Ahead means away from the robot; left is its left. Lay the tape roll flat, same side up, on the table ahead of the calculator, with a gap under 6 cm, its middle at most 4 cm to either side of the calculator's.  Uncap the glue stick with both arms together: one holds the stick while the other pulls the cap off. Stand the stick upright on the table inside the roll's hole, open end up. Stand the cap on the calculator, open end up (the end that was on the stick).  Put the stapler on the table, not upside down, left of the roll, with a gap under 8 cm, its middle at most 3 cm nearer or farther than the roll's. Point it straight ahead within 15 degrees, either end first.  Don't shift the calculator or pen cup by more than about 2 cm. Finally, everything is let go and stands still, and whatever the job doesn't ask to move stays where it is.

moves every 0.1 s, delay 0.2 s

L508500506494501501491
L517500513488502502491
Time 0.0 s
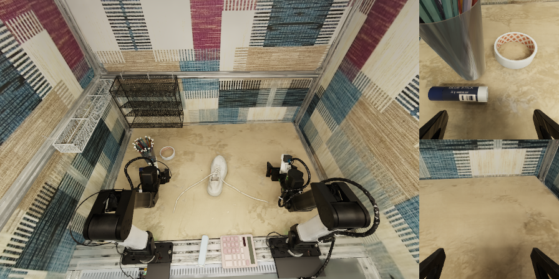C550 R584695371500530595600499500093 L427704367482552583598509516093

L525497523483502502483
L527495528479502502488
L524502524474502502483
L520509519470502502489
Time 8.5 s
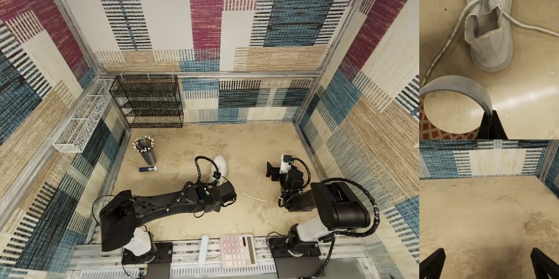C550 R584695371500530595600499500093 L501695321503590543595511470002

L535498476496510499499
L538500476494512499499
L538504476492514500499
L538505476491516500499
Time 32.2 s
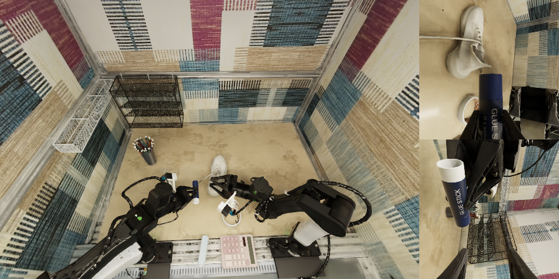C550 R500668330403491525509400501045 L484675325566548558550415514024

R498509498499498497500 L509479499506504493490
R498507498 L506486500504502496490
R499504499 L502491501503501497490
L501494501
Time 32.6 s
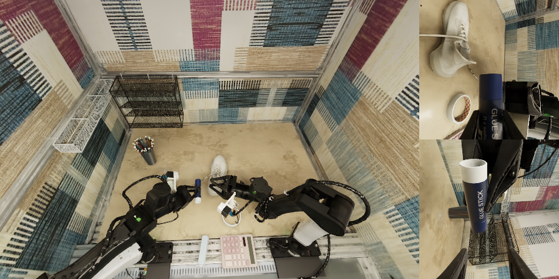C550 R499669330403493523507400502045 L487670324572541557545411507024

L499496501
hold
L498501501
hold
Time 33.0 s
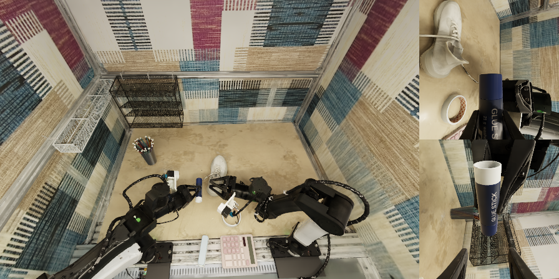C550 R499670329403494523507400502045 L488668324573537557543410504024

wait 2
R492499503501499500500
R485497507502497500500
R477497508501497500500
R474497507
R477499504
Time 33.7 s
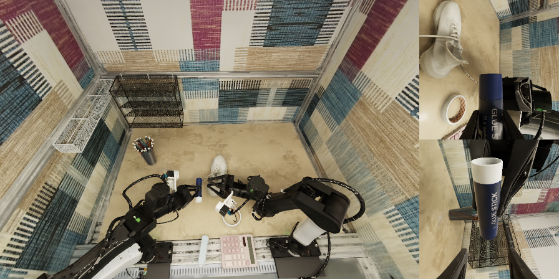C550 R495669332402493521507400501045 L488668324573537557543410503024

R482501504
R487502506
R490502506500503499500
R494501506500503500500
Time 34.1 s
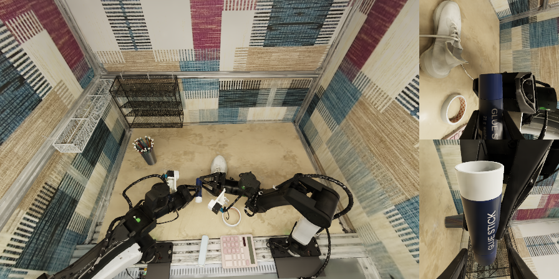C550 R488668332402493517507400501045 L488668324573537557543410503024

R498500505500503500500
R500501505500503500500
R501499505500503500500
R501499504500503500500
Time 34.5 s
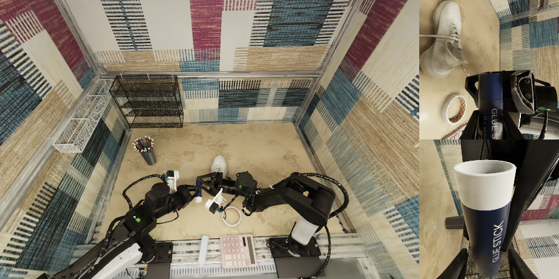C550 R486669332402494517506400501045 L488668324573537557543410504024

R501499504500503500500
R501498504
R501498502
R500498501500501500470
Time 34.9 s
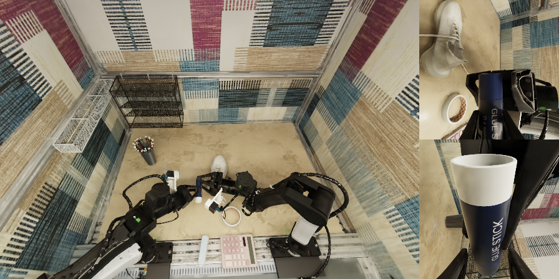C550 R486669333402494519506400501045 L488668324573538557543410504024

R500497500500501501470
R500497499500500501484
R500496499500500501492
R498495498504493501492 L501500500496507500521
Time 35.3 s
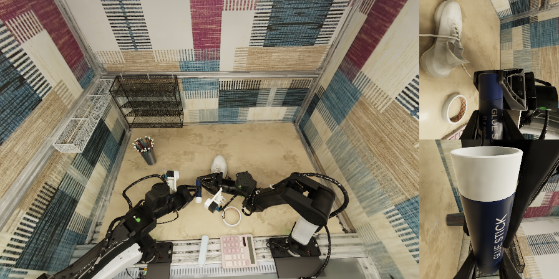C550 R486669333402495520506400501024 L488668324573538557543410504024

R495494496507486501492 L501500499493514500521
R493493494510479501490 L502498497491520499515
R494499492511476500490 L508497491489527499500
R495501487511473500490 L510499485488530498500
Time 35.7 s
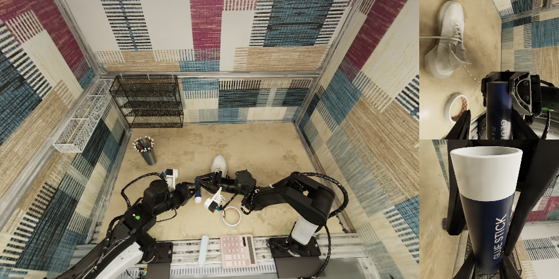C550 R485667333401493514507400498024 L486668326575539554543410505044

R495501483512471500490 L510499483488532498500
R498502485509478500490 L508497482491525497500
R501502487506485500490 L507496482494517497500
R503504488504491500490 L505496483497511497500
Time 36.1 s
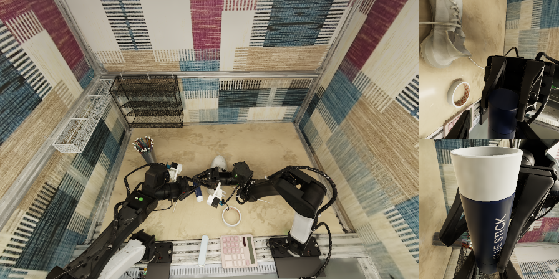C550 R482666333401491490510401490024 L487669326584546529546411507044

R503504493502494500490 L503496488498507497500
R503503496502496500490 L502495492498505497500
R503504498501497500490 L502495493498504498500
R502504499 L501496496498502498500
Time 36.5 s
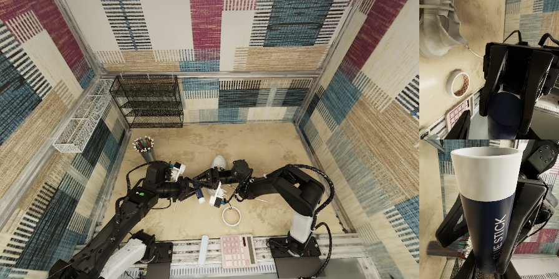C550 R482665331402492484510401488024 L488669324587545522545411504044

R501503500 L500497498
R501502501 L500499499499500500471
L500499500499500500471
R502497514500506501490 L503501492497503499484
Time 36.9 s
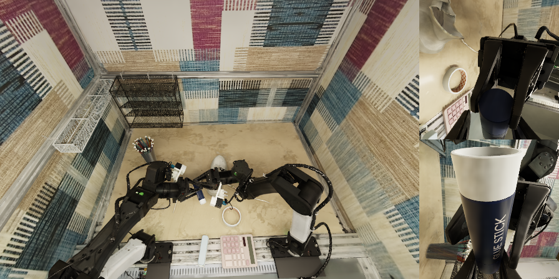C550 R482666330402492481511401487024 L488668322588543519543410504032

R503493527500512502490 L505506483494506498491
R505490536500516503490 L507507476491509498491
R506488544500519503490 L507508472489511497491
R507486549500522504490 L508509467487512496490
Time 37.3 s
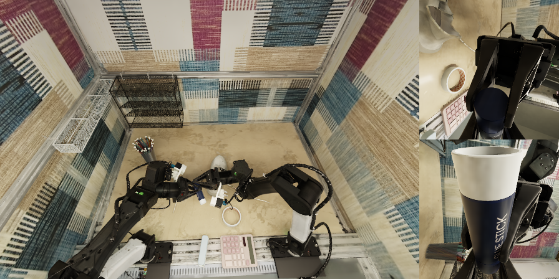C550 R482666330402491481511401487024 L489667322588543519543410504024

R507487549500522504490 L508509467487512496490
R508486553499524504490 L508510463485514496490
R509485556499525504490 L509511460484515496490
R509485559499527505490 L509511457483516496490
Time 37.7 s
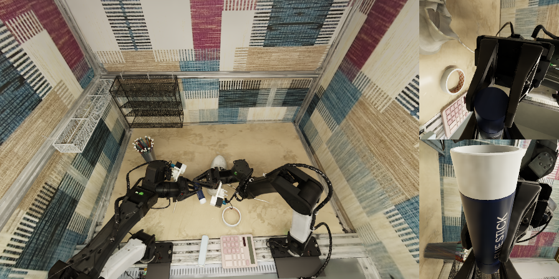C550 R482666330402491481512402486024 L489667322589542519542409502024

R510484562499528505490 L509511455482516496490
R511484564499529505490 L509512453481517495490
R511483567499530505490 L510512451481518495490
R512482569499531505490 L510512449480519495490
R512483570498532505490 L510513448479519495490
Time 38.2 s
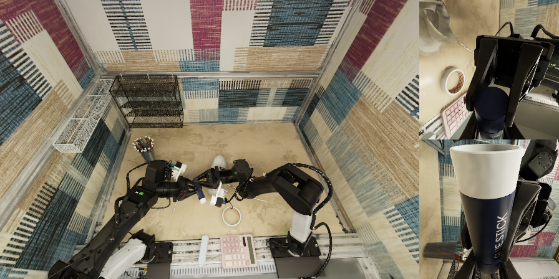C550 R482665331402491481512402486024 L489666323589542520542409502024

R512484569498532505490 L510513448479519495490
R512484569498532505490 L510513448479519495490
R512485568498531505490 L509513449479518495490
R508494537497518502490 L501512474487508499490
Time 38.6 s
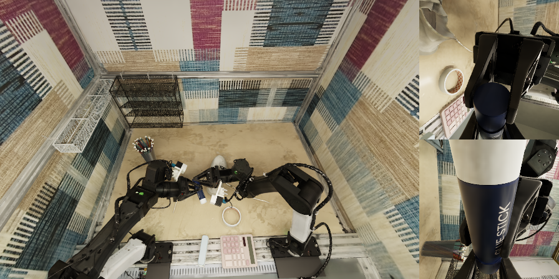C550 R483662340401488494513402483024 L492666315592539507539408504024

R498499510497508501490 L500507489494503500490
R497500503498504500490 L500502499
R498500501 L500502502
L500502503
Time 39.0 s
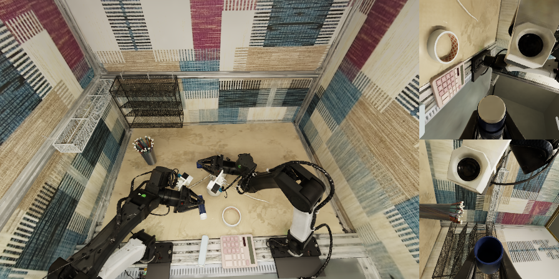C550 R486661349402486510512402482024 L492669308592538495538409513024

L500502504
R500499498 L500501504
R500498498 L500500504
R500497498 L500500504
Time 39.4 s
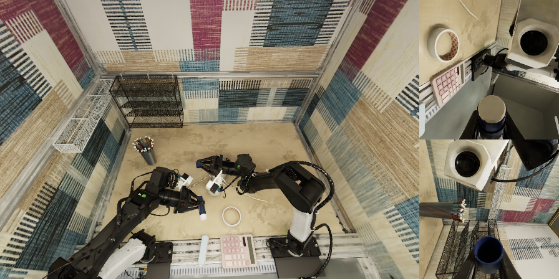C550 R485662350402487512511402484024 L492669308592538495538409513024

R500497498 L500500504
R500497498 L500500504
R500497498 L500500503
R500497498 L500501503
R500497498 L500500502
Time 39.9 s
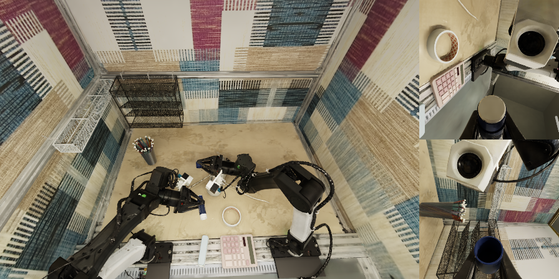C550 R485662350402487512511402484024 L492669308592538495538408512024

R500497498
R500497498
R500497498
R500497499
